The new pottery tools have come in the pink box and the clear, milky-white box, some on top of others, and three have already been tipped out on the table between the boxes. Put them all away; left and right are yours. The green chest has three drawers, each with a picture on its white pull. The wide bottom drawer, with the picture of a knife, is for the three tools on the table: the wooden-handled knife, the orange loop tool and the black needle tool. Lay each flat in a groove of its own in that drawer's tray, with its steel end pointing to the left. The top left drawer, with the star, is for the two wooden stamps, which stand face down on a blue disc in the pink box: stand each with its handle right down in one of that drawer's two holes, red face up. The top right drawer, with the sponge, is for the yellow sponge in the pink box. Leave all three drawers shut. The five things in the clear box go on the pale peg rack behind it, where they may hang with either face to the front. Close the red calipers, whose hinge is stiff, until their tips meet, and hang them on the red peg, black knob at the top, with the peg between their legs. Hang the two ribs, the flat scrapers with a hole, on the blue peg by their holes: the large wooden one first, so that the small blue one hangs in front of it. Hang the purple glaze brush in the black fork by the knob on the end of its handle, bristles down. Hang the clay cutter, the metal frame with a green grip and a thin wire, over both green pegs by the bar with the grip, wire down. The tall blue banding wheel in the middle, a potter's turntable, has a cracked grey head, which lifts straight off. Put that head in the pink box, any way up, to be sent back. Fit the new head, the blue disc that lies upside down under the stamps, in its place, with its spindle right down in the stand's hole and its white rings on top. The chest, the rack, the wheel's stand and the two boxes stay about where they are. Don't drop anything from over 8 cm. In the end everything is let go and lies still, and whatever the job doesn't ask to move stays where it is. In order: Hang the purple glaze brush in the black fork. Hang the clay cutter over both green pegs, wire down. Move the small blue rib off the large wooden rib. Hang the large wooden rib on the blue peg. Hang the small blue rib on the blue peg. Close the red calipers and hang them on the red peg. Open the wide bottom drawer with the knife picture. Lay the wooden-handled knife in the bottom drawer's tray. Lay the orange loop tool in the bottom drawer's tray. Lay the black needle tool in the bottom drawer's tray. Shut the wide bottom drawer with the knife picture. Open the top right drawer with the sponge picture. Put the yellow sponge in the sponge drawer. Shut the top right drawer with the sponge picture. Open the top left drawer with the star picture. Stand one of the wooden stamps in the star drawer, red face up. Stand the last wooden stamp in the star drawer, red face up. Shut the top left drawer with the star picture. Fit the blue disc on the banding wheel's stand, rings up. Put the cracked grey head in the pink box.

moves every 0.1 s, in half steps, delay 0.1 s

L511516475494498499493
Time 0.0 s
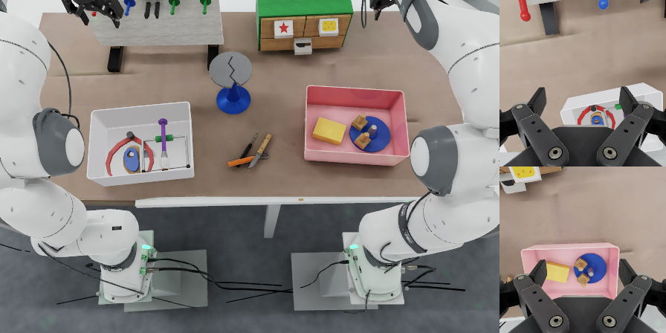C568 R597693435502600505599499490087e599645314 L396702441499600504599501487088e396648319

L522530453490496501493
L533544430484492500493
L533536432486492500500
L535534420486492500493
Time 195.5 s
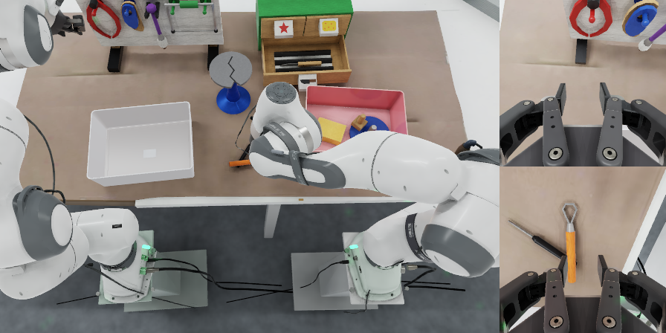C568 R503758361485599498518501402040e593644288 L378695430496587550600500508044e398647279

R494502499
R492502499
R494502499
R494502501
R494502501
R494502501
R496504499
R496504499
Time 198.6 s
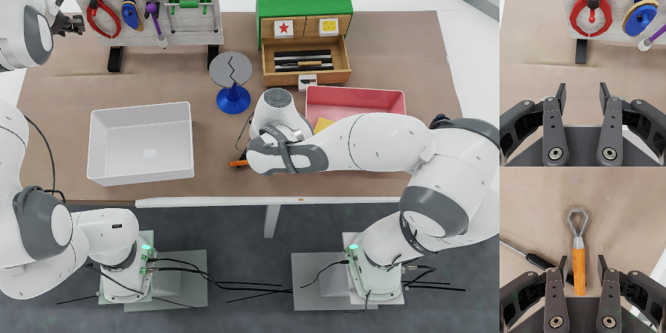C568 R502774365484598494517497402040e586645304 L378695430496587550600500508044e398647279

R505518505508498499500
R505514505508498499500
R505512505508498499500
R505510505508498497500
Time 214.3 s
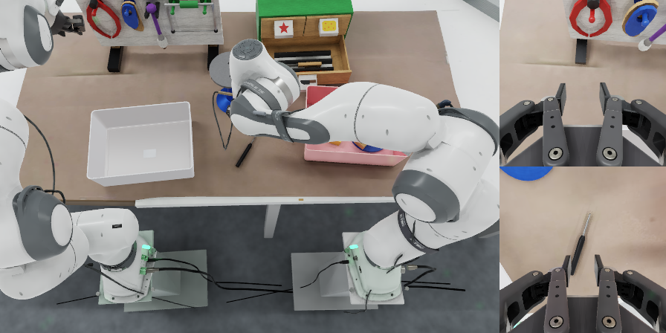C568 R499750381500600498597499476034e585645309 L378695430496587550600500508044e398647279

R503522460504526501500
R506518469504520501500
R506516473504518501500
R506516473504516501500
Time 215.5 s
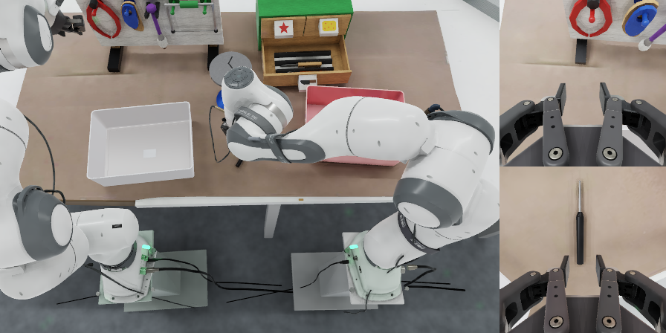C568 R494758371500600499587499451036e584645308 L378695430496587550600500508044e398647279

R511504493
R511504493
R511504493
R511504493
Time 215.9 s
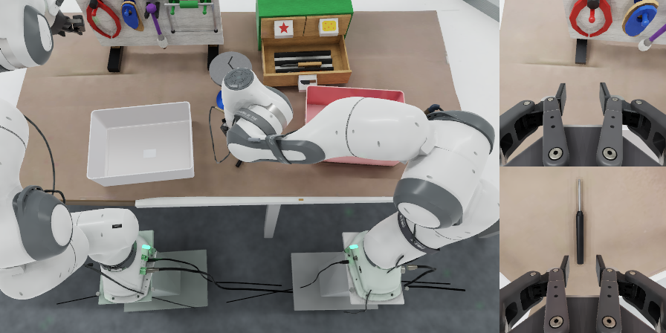C568 R494759370500600499587499451036e584645308 L378695430496587550600500508044e398647279

R511500495
R510494497
R508492499
R506490501
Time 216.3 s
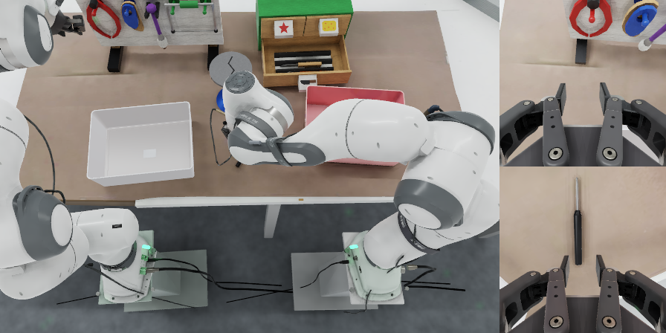C568 R494760370500600499587500451036e584645307 L378695430496587550600500508044e398647279

R506494501
R504498501
hold
hold
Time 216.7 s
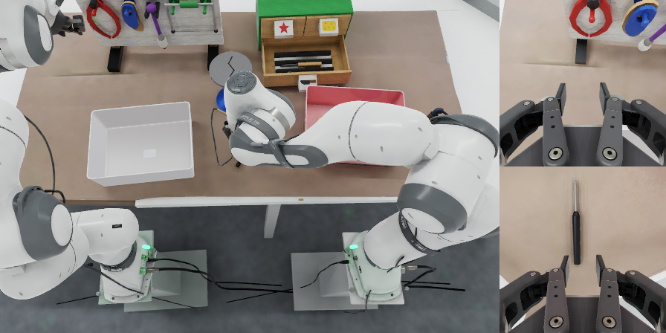C568 R495758370500600501587500451036e585645306 L378695430496587550600500508044e398647279

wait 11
R496526514
R495548526
R495548526
R494558527
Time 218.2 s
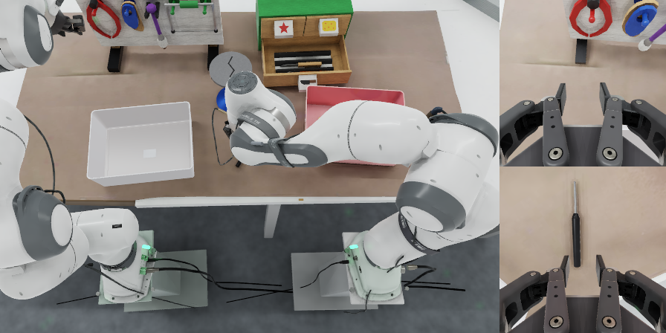C568 R495760370499600500587500450036e584645307 L378695430496587550600500508044e398647279

R495560526500500498500
R497546522
R498546518
R498542516
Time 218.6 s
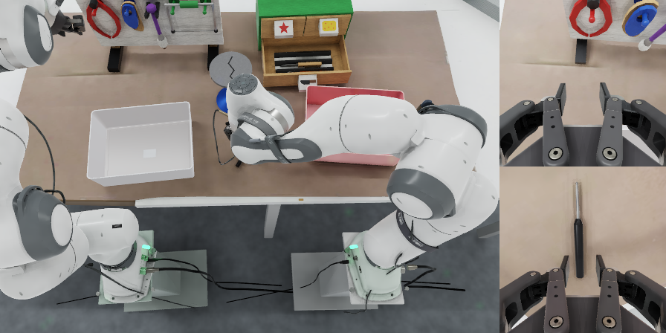C568 R495767372499600498586500450036e582646312 L378695430496587550600500508044e398647279

R498536514
R500536512
R500534512
R500532512
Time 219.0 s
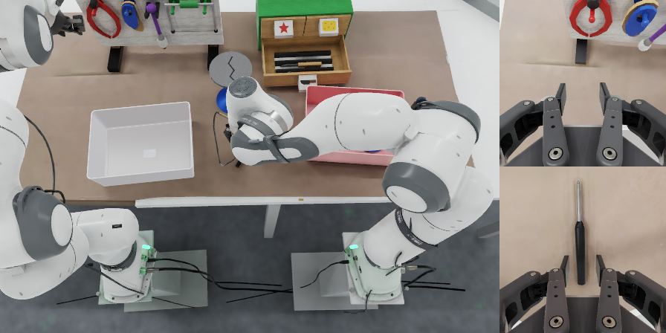C568 R495771373499600498586500450036e581647315 L378695430496587550600500508044e398647279

R500528512
R501528510
R503528510
R503528510
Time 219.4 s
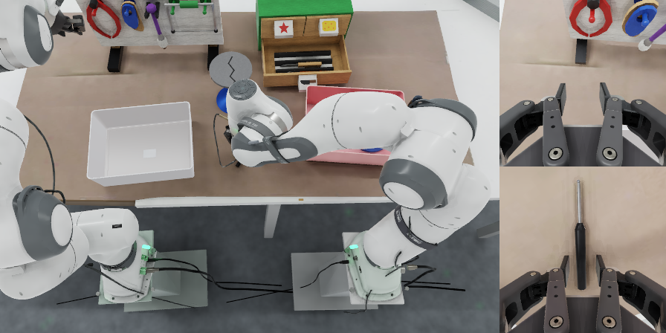C568 R495774373499600498586500449036e580648316 L378695430496587550600500508044e398647279

R503526510
R501522510
R500516512
R500514512
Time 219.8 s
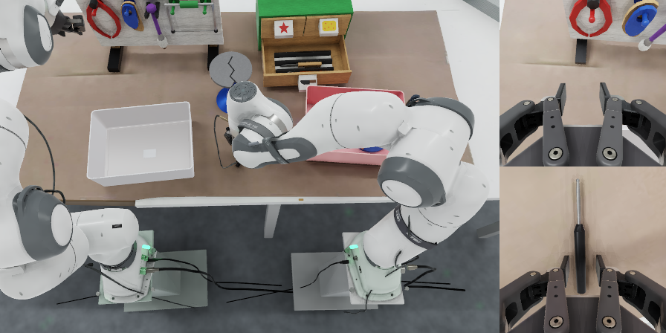C568 R495776373499600498586500449036e579648317 L378695430496587550600500508044e398647279

R500512512
R500512512504498497464
R501512508502498498464
R497508504502498498464
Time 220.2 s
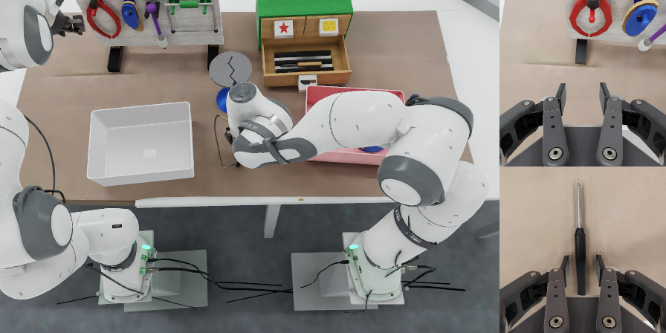C568 R495777374500600499586500450028e579648318 L378695430496587550600500508044e398647279

R496504501500500500479
R496502499500500500488
R496502499500500500488
R496502499500500500488
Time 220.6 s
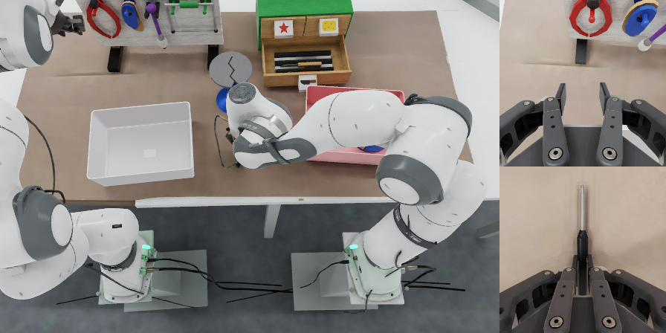C568 R495777374500600500587500450013e579649318 L378695430496587550600500508044e398647279

hold
hold
hold
hold
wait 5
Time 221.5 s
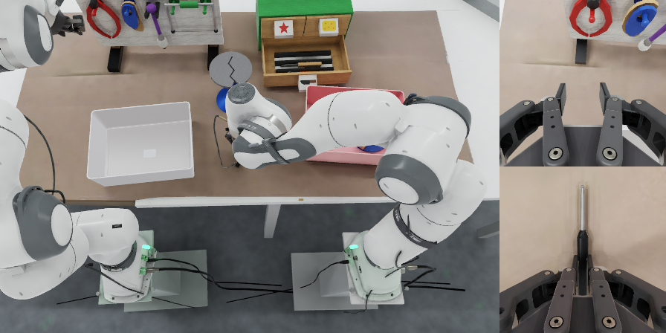C568 R495777375500600500587500450012e579649318 L378695430496587550600500508044e398647279

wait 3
R500472498
R500444500
R500414500500484500490
R504386497500470498490
R511368493498456500490
R516356486498448500490
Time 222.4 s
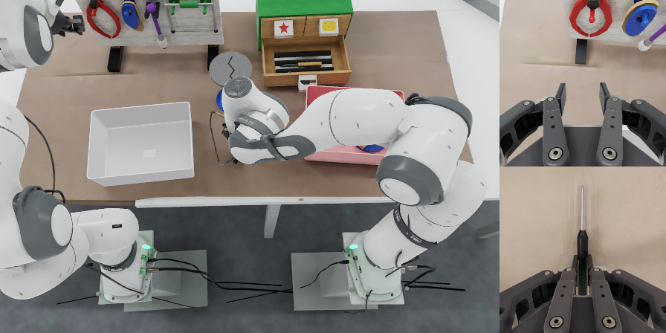C568 R493771377500600500590500456012e579648317 L378695430496587550600500508044e398647279

R524362489498444500490
R531372496498444500490
R543394512496444501490
R553412527496442501490
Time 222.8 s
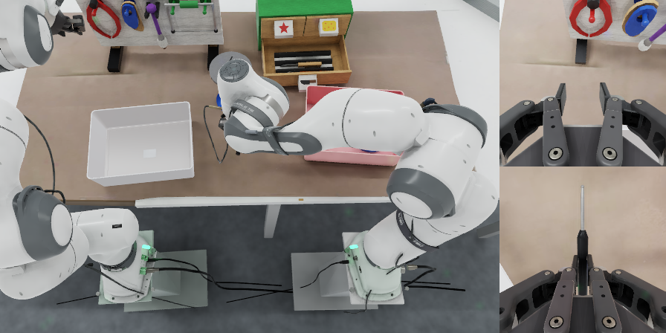C568 R493755378501600502598499481012e582646312 L378695430496587550600500508044e398647279

R563436545494444501490
R570452554494448501490
R561462540494458503490
R561468542494458503490
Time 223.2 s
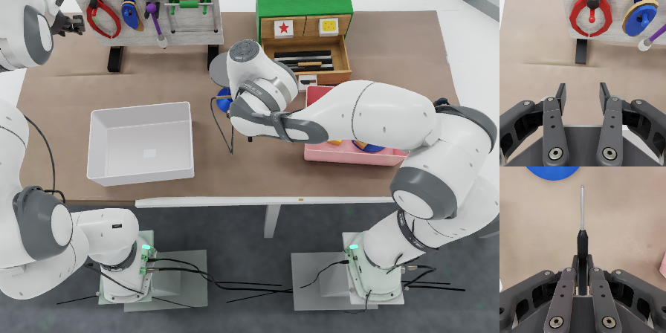C568 R500749387501600502600498507012e584646311 L378695430496587550600500508044e398647279

R559470544494456501490
R550470537496462501490
R553470545496460501490
R556472552496456501490
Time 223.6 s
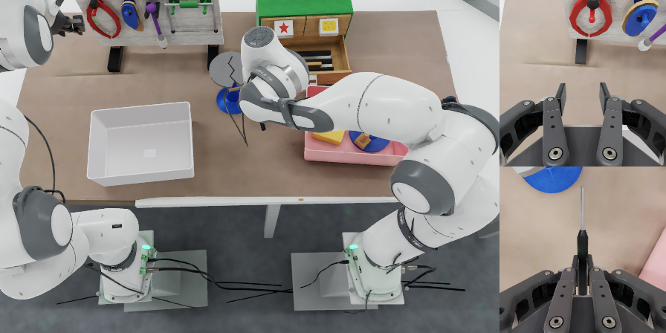C568 R507749396501600502597499525012e586646312 L378695430496587550600500508044e398647279

R550474547494460501490
R553478553494458501490
R555478560494456499490
R548478551496460499490
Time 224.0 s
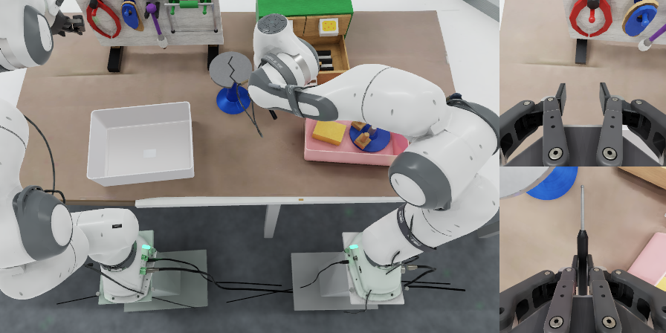C568 R515748405500600502590499543012e586646315 L378695430496587550600500508044e398647279

R551478557496458499490
R555476560496454499490
R548476551496460499490
R551474557496458499490
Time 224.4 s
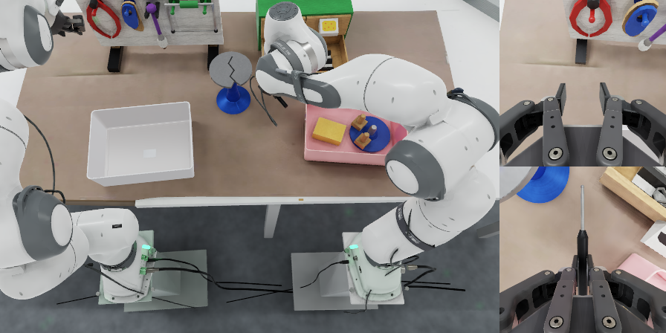C568 R521748414500600501581499559012e586647319 L378695430496587550600500508044e398647279

R554474562496456497490
R548474553496460497490
R551474557500458498490
R552474561503454496490
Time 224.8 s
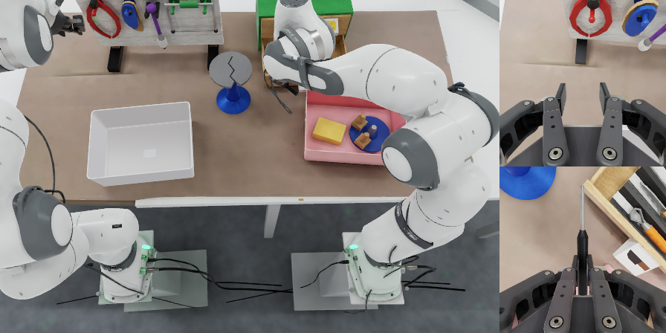C568 R529748425501600502567498574012e587649324 L378695430496587550600500508044e398647279

R542474548503462496490
R545474554508460497490
R548474561513458496490
R538474547510464497490
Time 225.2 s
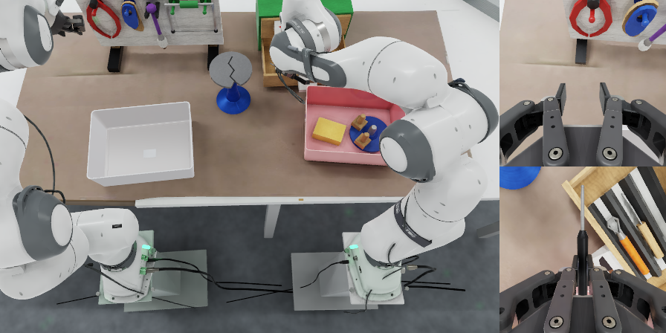C568 R535748433503600505555494583012e587650328 L378695430496587550600500508044e398647279

R544474552515464496490
R547474559521460495490
R551474569527454492490
R559476570529454492490
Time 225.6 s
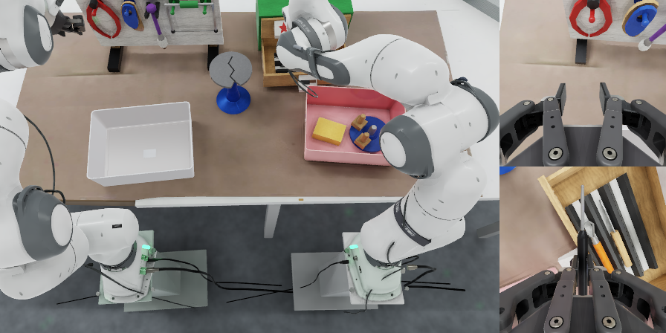C568 R540747443504599515540485591012e588650329 L378695430496587550600500508044e398647279

R562482567530454490490
R562484563530454490490
R557494558527456492490
R549504555523460491490
